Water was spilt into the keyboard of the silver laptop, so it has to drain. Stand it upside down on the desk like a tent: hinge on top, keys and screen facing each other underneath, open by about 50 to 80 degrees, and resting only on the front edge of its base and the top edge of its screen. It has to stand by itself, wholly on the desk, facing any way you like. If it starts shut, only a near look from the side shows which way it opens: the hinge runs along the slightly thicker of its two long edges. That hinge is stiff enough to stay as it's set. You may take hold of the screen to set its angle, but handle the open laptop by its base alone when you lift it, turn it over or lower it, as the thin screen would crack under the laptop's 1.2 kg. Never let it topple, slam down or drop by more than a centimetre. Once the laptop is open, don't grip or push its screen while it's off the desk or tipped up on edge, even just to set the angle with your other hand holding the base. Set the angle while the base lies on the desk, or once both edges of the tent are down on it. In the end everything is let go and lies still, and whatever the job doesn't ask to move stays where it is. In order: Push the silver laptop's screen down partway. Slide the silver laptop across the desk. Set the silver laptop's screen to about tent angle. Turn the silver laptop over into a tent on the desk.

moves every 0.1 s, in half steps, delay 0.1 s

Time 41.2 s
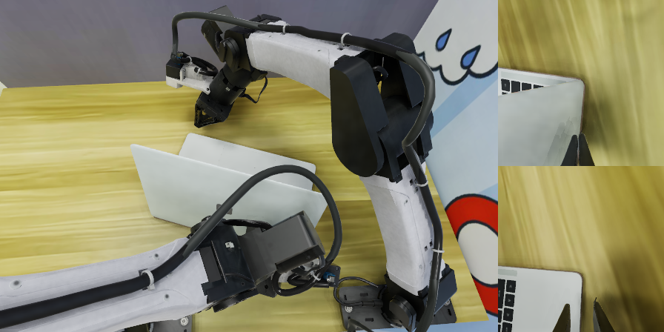C564 R476638342445583488519527595018 L517638272533592523481530406000

R495508497
R497502498
hold
hold
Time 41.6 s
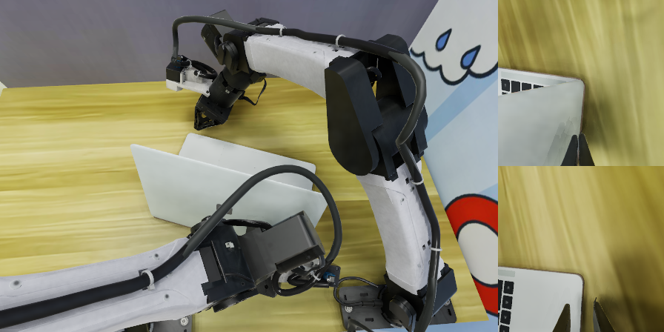C564 R476639342445582487518527594018 L517638272533592523481530406000

hold
R527490492493504503522 L500506500506500502500
R553480483485506507522 L499510497512502503500
R576472474482510509510 L498514496515502506500
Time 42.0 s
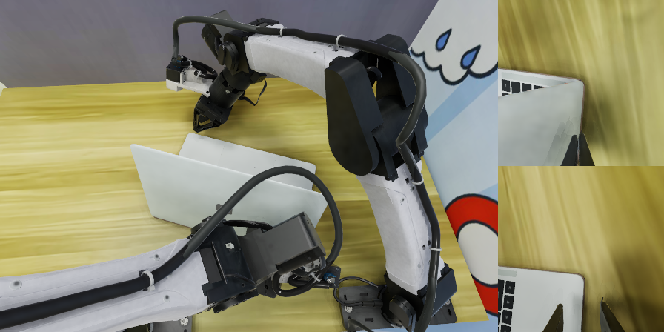C564 R478641340445582484519532593039 L519638272534591524480532408000

R587454472479514512500 L491522496518500510500
R582438469480516515500 L482530498520496514500
R565442469483514515500 L480532498518494512500
R565452465478516514500 L477532501520494514500
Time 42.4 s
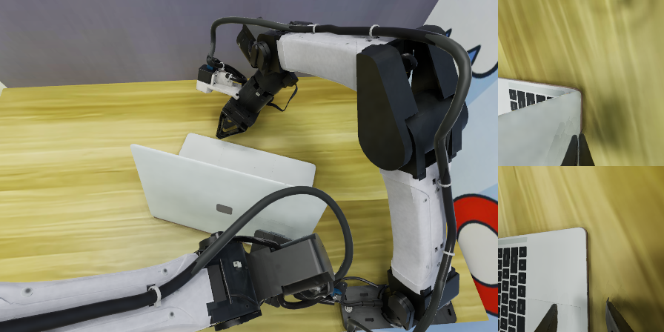C564 R492637337440577478526544586039 L520639271533589532475540412000

R570460458474520514500 L479530502521494512500
R558466465479518512500 L479528502518494510500
R559462468478522511500 L480524508512492508500
R563462461475524512500 L482522512507492507500
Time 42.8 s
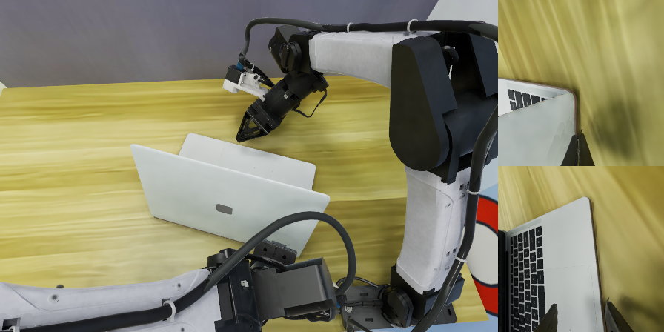C564 R502635333434571475531556577039 L519641270530587539473547416000

R548466470479520510500 L483520510503492507500
R552466470479522510500 L485518511501494506500
R557468466476524510500 L487516513502494504500
R569468460470530511500 L489512512503494502500
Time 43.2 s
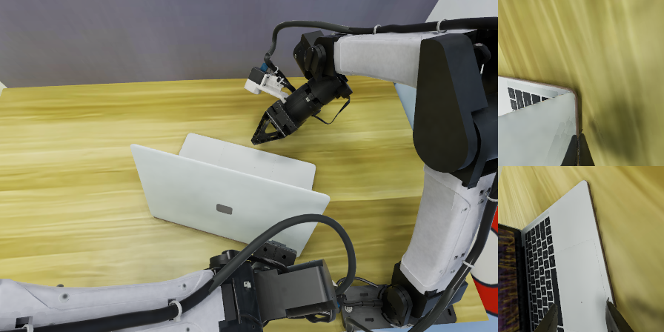C564 R511633328429565473537567564039 L520642271530587540474548416000

R573468465470534511500 L488510514505494503500
R568472462470534511500 L489508516505494503500
R565474462470534511500 L489506519506492502500
R562478463470536511500 L492504519507492500500
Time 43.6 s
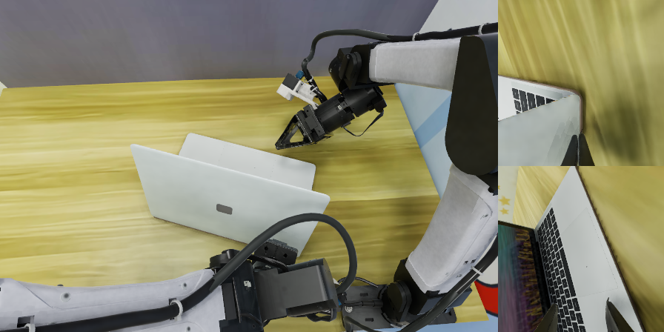C564 R524631324421557476544579543039 L520641272531586542475549417000

R561482464470536511500 L494504520509492501500
R559488463470536511500 L494504520509492501500
R558494465472536512500 L494502520507492500500
R555506465472536512500 L494500520507492500500
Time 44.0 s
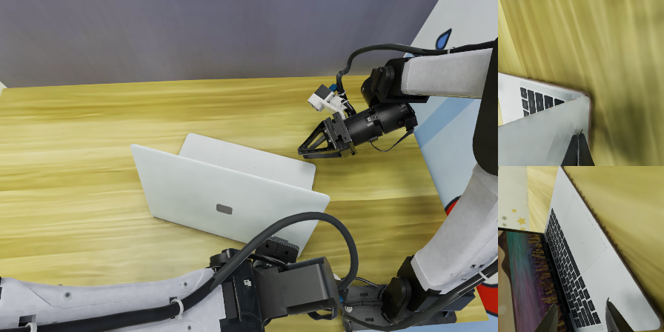C564 R535632319414549484546587520039 L521640273531584544477552417000

R554514464473536511500 L496498524508492498500
R534508472482524509500 L496496527511490498500
R515502481491514506500 L498492530512490496500
R501498488496506502500 L499490533513488495500
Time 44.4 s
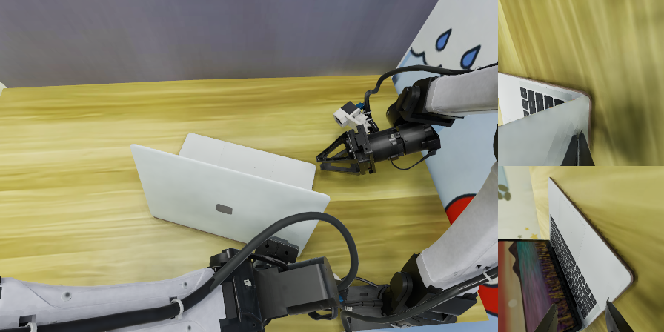C564 R542633317411544492544590504039 L521640273531584544477552417000

R497500486 L502486536515488496500
R500498486 L502486540515486496500
R499498484 L502488543515484496500
R500496490 L503488546515482496500
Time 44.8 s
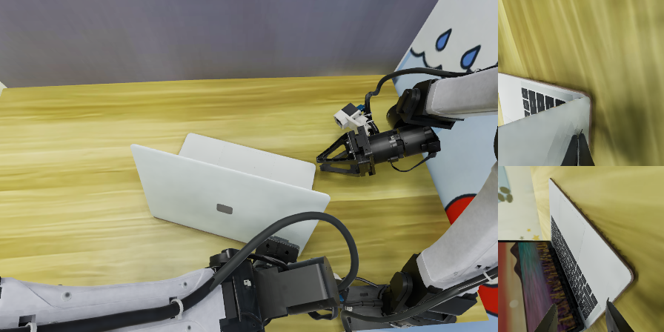C564 R541634315410543491543590502039 L521640273532584544478552418000

R501494498 L505488549514480497500
R502492501 L503490553513480499500
R502496501 L506490558514478497500
L506490562514476497500
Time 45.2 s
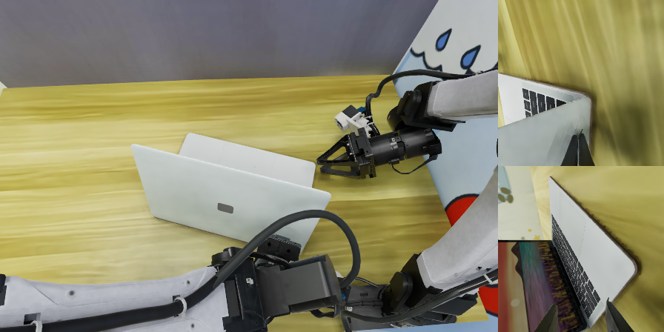C564 R541633315410543492543590502039 L523640275532583545479552417000

L503492563514474500500
L500500500500500500500
L500500500500500500500
L501498503502496497500
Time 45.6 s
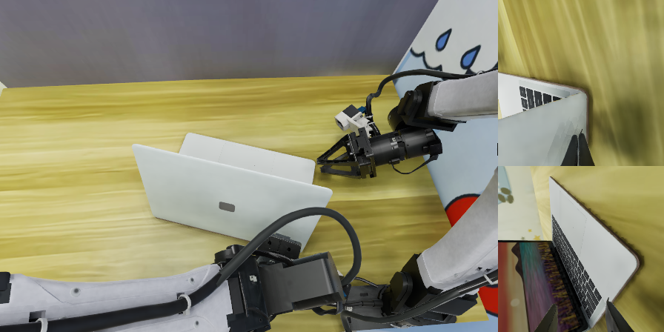C564 R541633315410543492543590501039 L522640274531584544478551417000

hold
L494504501
L493504503
L491504496506488492500
L487506487510480485500
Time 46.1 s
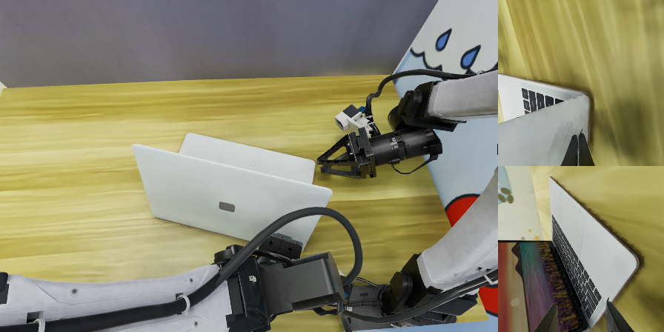C564 R541633315410543492543590501039 L523639274532583545479553417000

L481510489515472479500
L476510500515464474500
L474508509516460472500
L475508512518458471500
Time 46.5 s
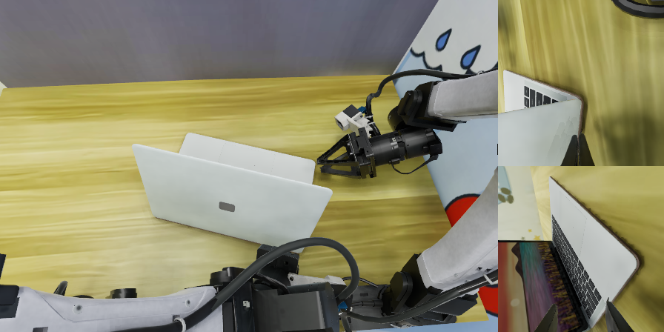C564 R541633315410543492543590501039 L523640271538575554495560420000

L474510514519456472500
L469514513519456472500
L467514513519456472500
L468510515520456470500
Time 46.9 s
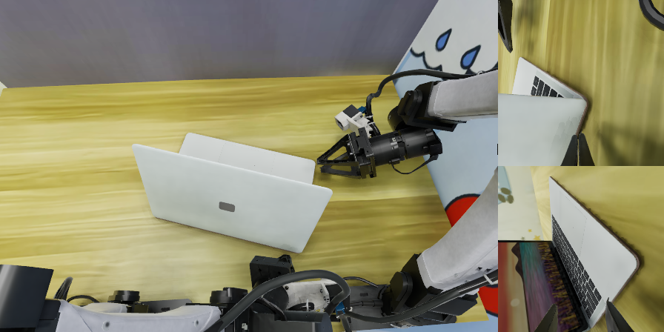C564 R541633315410543492543590501039 L523641271538565566517565426000

L469508517522456469500
L470506516523458467500
L472502520517468475500
L479498524512478482500
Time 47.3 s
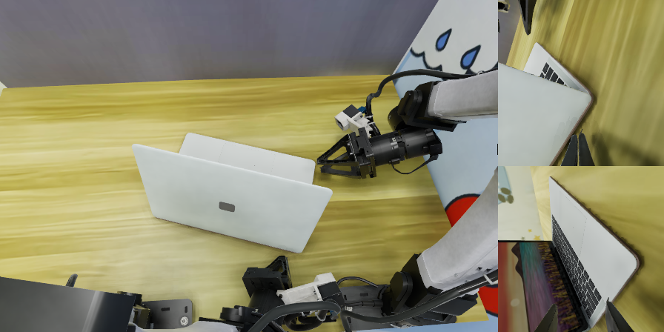C564 R541633315410543492543590501039 L521643271534555577537567436000

L485496526510486490500
L480502525508490498500
L477508526507492505500
L476508525507494507500
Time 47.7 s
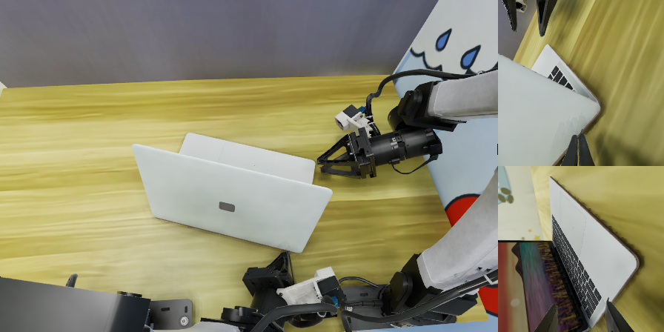C564 R541633315410543492543590501039 L523641273536551578545564438000

L477506523507494507500
L475506522509494508500
L476502520508492506500
L475500519511492505500
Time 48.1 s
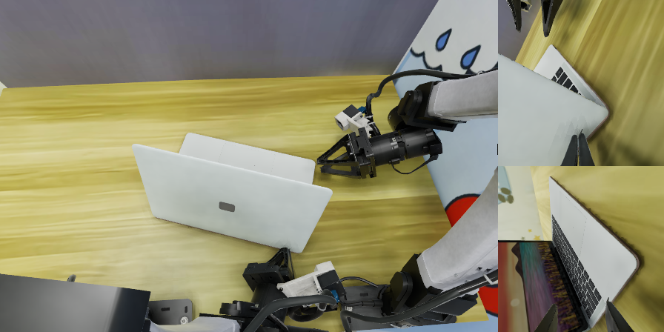C564 R541633315410543492543590501039 L523640275535550579546565439000

L475498522512490503500
L475496522512490503500
L475498522512490503500
L475496522511490502500
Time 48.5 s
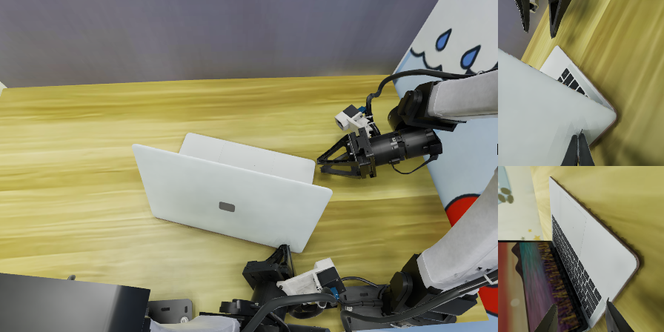C564 R541633315410543492543590501039 L522639276534547581548566442000

L477500523509490504500
L477500526509488504500
L480500530509486504500
L481500535509486504500
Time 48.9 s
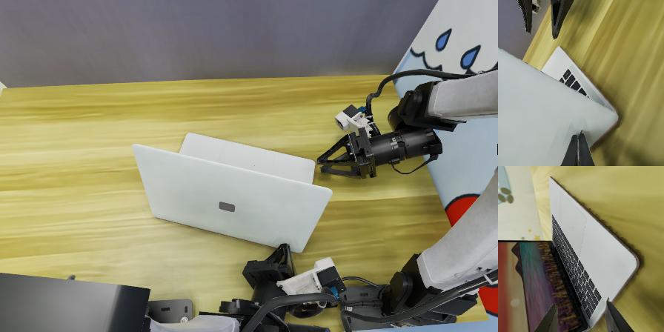C564 R541633315410543492543590502039 L522639276534547582548566442000

L483500539508484506500
L482500541508484506500
L483502542507482507500
L484504545507482507500
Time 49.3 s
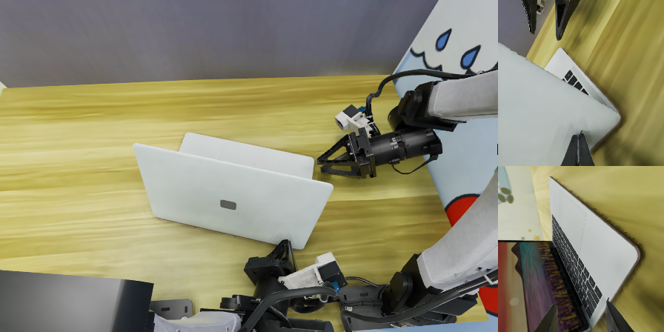C564 R541633315410543492543590502039 L523638278532546583550566444000

L486504546507482507500
L484506547507482507500
L485506550506480509500
L484506552504480508500
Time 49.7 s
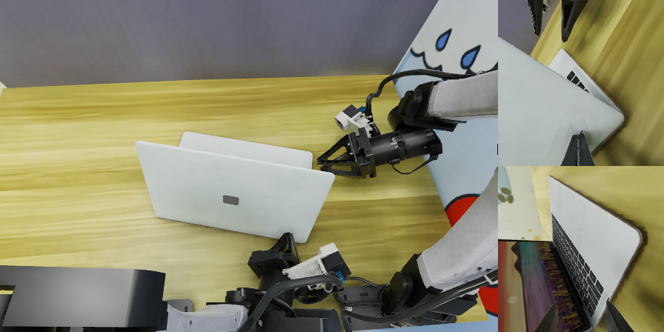C564 R541633315410543492543590502039 L524638282529545584552567447000

L500500500500500500500
L500500500500500500500
L494502488
L490502493
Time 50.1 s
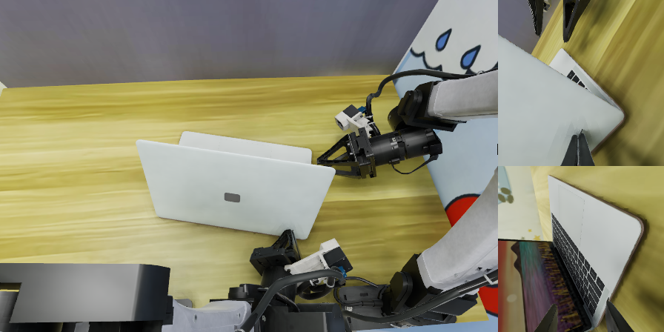C564 R541633315410543492543590502039 L524639282528546584551568446000

L496498495
L497496501501496496500
L497496501
L497494501502496494500
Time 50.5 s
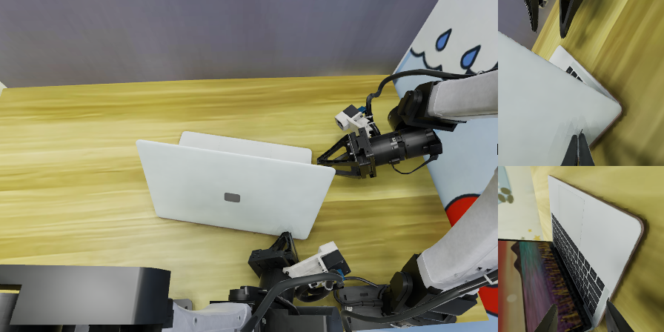C564 R541633315410543492543590502039 L523639281527547584550568446000

L500494500502496494500
L499494502
L499494502
L499494502
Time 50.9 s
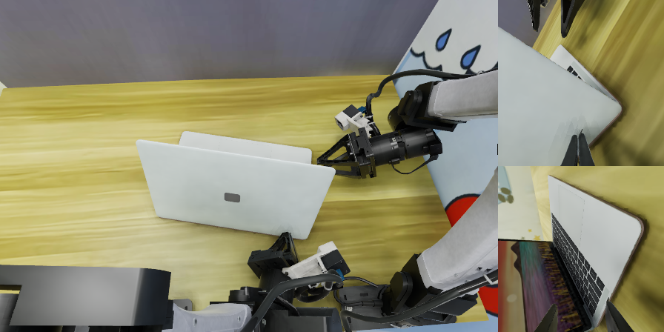C564 R541633315410543492543590502039 L523639281527546584552567447000

L500496500
L502496501
hold
hold
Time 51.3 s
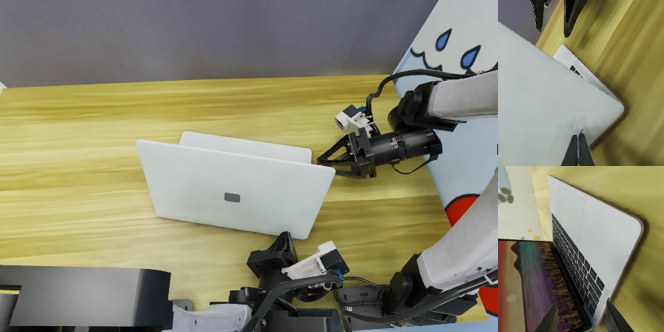C564 R541633315410543492543590502039 L522638281526546585551568447000

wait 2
L487478484494508505500
L471456468486514510500
L464422475476520503500
L462408491466520496500
L460404509464520492500
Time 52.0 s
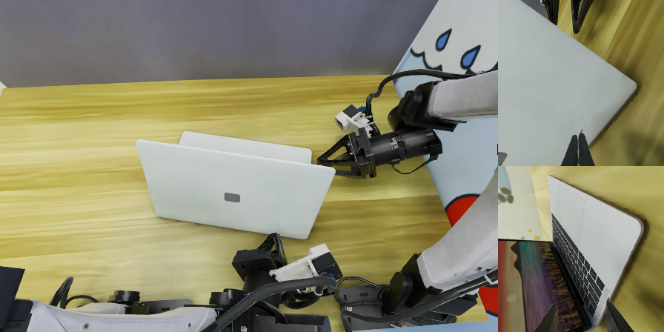C564 R541633315410543492543590502039 L514625279530553579546565439000

L459408518464520492500
L462420520468518493500
L468428522471518492500
L477442523477516494500
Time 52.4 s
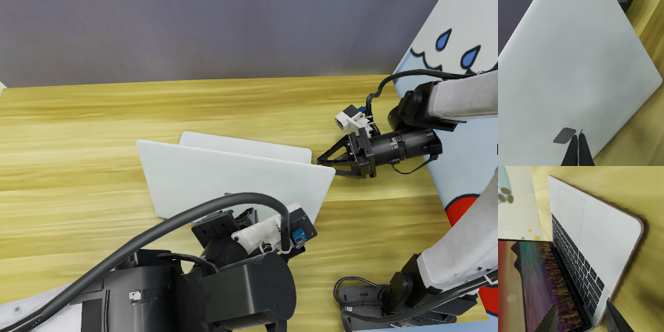C564 R541633315410543492543590502039 L504607285534561572552551432000

L483452525482516495500
L492466522486516495500
L498476518488516497500
L508492510491518499500
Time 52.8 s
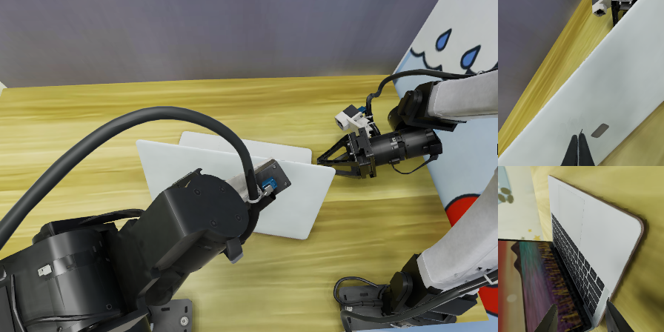C564 R541633315410543492543590502039 L498598292536563569556545430000

L516502509493518500500
L520508506494516501500
L520508509494514501500
L518510512496510502500
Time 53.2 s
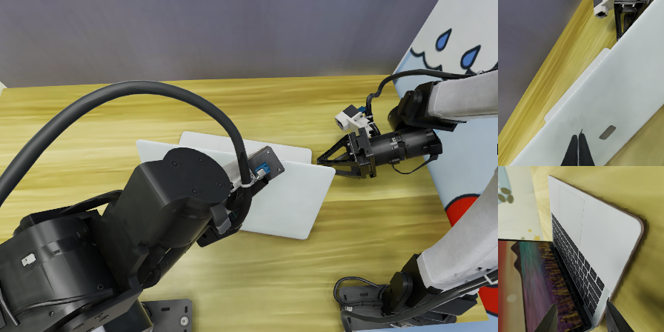C564 R541633315410543492543590502039 L498598294538563567554544428000

L517508514497508501500
L515508517499508502500
L514510519499508502500
L514514522496508502500
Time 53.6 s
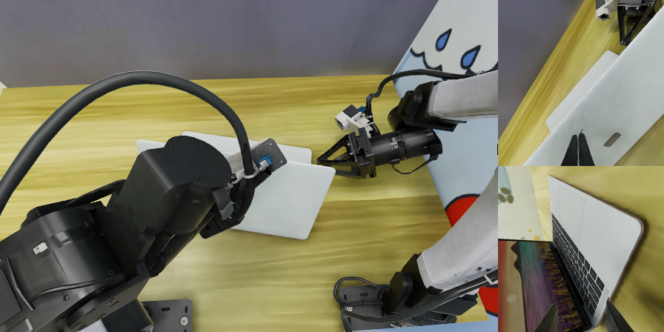C564 R541633315410543492543590502039 L498597297538562568555545429000

L513518523495508504500
L515522525495508504500
L514522526495508504500
L514526526495508504500
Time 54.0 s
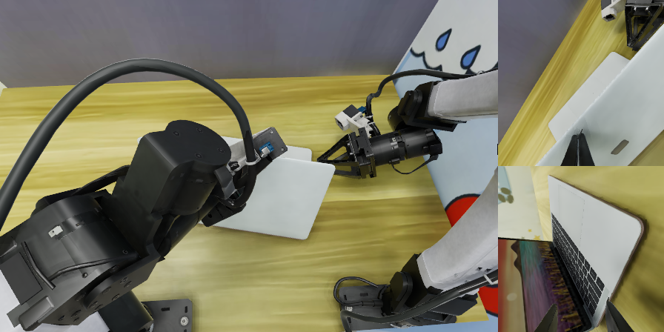C564 R541633315410543492543590502039 L499598301537563568555545429000

L513526523495508504500
L512526521495508504500
L512528518496508502500
L512524511496508502500
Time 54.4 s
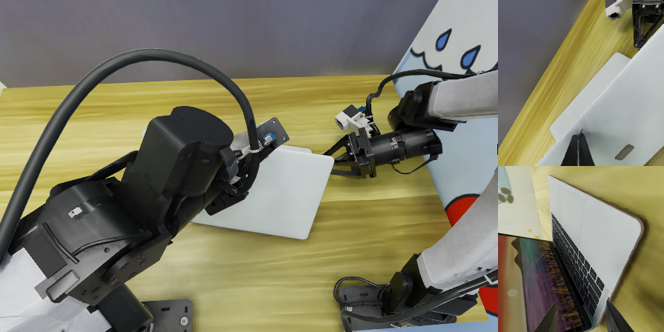C564 R541633315410543492543590502039 L499600305537563568554545429000

L511524505494508501500
L511522491492510502500
L514518480493512500500
L514512473493512500500
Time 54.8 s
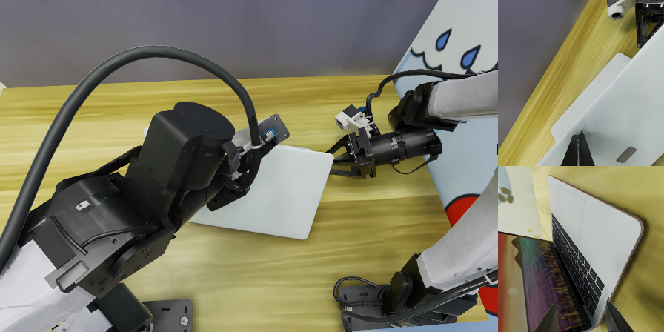C564 R541633315410543492543590502039 L499600305537563568554545429000

L509508470493510500500
L509506472493510500500
L508504478494506498500
L508500481497504498500
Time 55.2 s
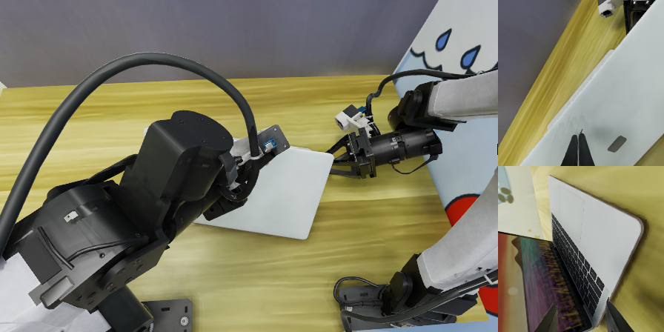C564 R541633315410543492543590502039 L499600301538565566551544426000

L508496481497504498500
L507496483
L507496490
L508494496
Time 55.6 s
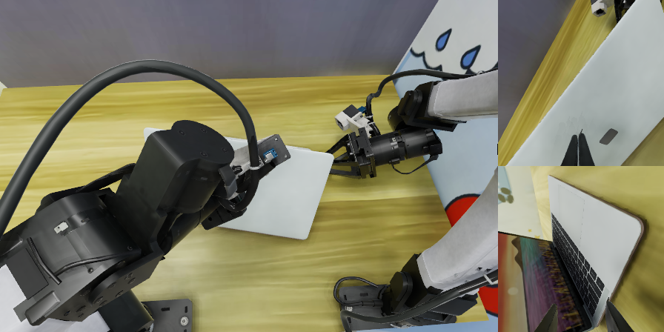C564 R541633315410543492543590502039 L499600298539565565550544425000

L506496499
L506498499
L508500498
L508500498
L507500500
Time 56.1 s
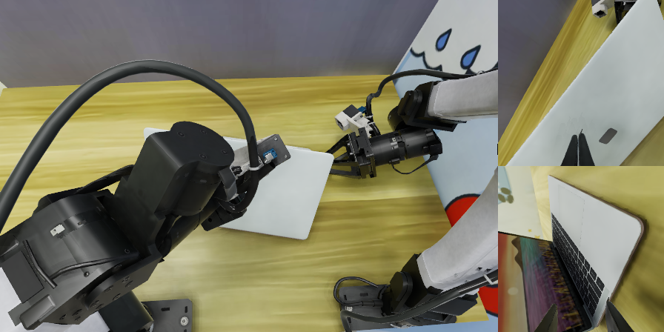C564 R541633315410543492543590502039 L499599298539565565551544426000

L506500499
L506502499
L504502498
hold
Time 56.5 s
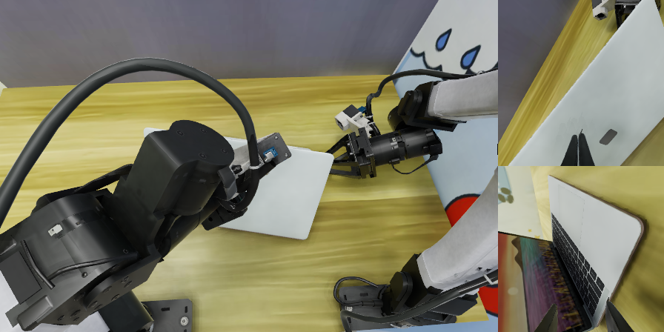C564 R541634315410544492543590502039 L499599298539566564551543425008

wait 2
R500500493500504500500 L472506491486498495540
R500502486497506501500 L444508483473494494540
R501498484494506501500 L450504485476494493523
R501496484494508501500 L456494487479494485500
R501498484497510501500 L449502487473490486500
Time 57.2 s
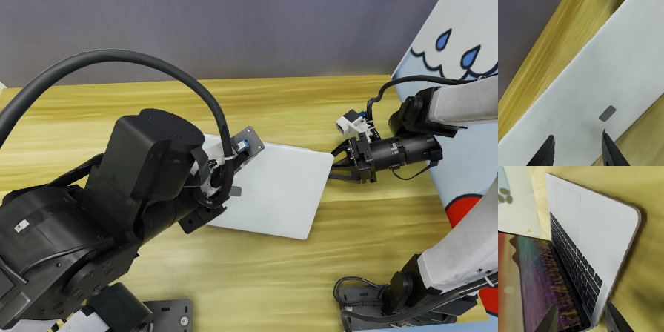C564 R542634312410544494544590500039 L490601296536574557557531424039

R500496478496512502500 L439510490470482487500
R500496478494512501500 L445506491472482484500
R500496478493512503500 L449508497474480482500
R500498478495514504500 L453512502474480482500
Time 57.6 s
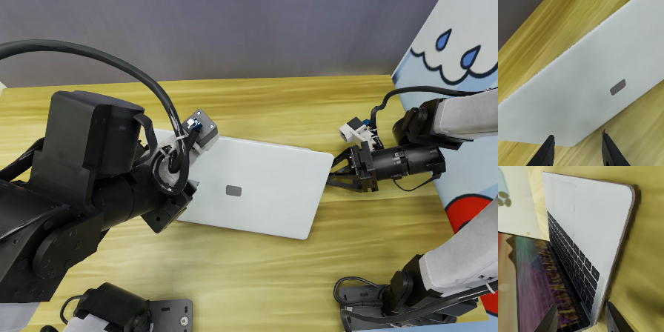C564 R542636308411545498545589497039 L476603295532582548574511433039

R500498478495514504500 L456516504474480482500
R499498480495514504500 L456516504475480480500
R497496483497512505500 L457516507476480479500
R495498482497512505500 L456516511476480479500
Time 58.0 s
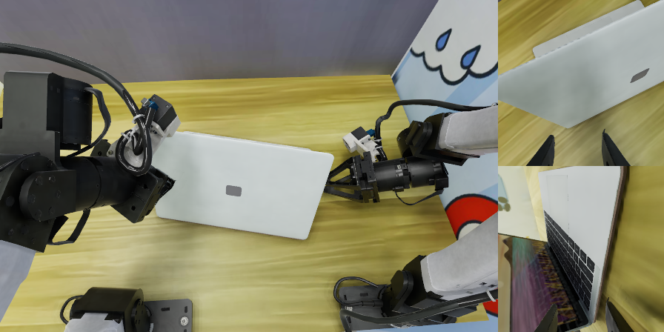C564 R543637304411545502545589495039 L468606296532586540584495446039

R495498482497510505500 L456520511477482477500
R495496482497510505500 L456522511478482475500
R493498485498510506500 L458526512478482473500
R493498485500510507500 L459524513478484473500
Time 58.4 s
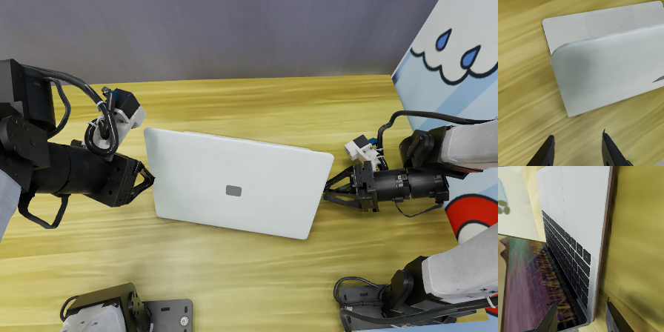C564 R542638301411545506545589494039 L459611298537588530590475463039

R490496486499510509500 L463528516478486468500
R490496486499508509500 L464532517479488466500
R489494488499508509500 L472538520481492465500
R489494488500506510500 L479542520483496461500
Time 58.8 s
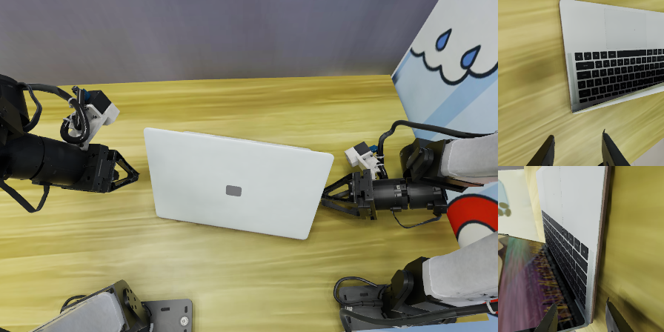C564 R541639298411544510544590494039 L451618301550584519586453481039

R491494489499506509500 L490544522484500460500
R491496492499504509500 L499546523486502457500
R493500495500504507500 L514546526489506456500
R496502499500504507500 L524546526490508454500
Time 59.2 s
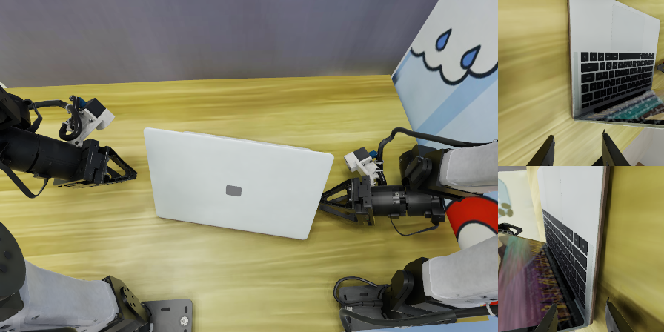C564 R540640297410543512543590495039 L450627304565575509576436488039

R496504499495504507500 L536544525490510454500
R497504498494502508500 L542542524492510456500
R495504497493502507500 L535526517498508467500
R495504497494502505500 L534520514502508470500
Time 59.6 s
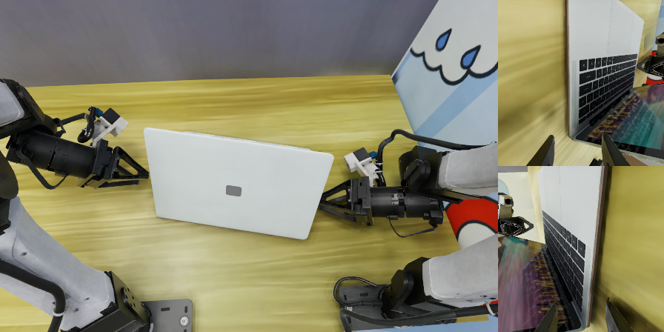C564 R540641297410542512542591495039 L454635308580560500560420493039

R495502497495502507500 L534514511500506471500
R495504494493502507500 L535520509498506472500
R495504494493502507500 L531518504498506474500
R495502497494502505500 L521514505502504482500
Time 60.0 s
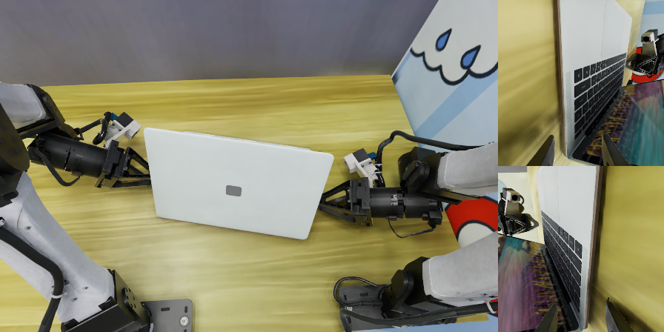C564 R541642297410542513542591496039 L458639309587549495549413495039

R495502497494502505500 L513514502505502489500
R495502497494502505500 L509514501506500492500
R495504494493502507500 L507518500505500493500
R495504494493502507500 L508520498503500492500
